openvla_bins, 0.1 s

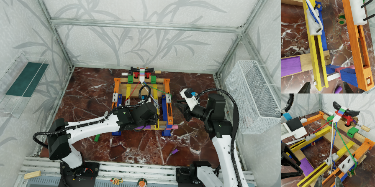R 175 47 785, -68 -31 67, 68 -60 42, 16. L 66 123 859, 50 3 87, 86 -13 -49, 43. Camera 967, 0 -57 -82

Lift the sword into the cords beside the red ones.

128 128 128 128 128 128 43 117 133 125 129 126 130 120
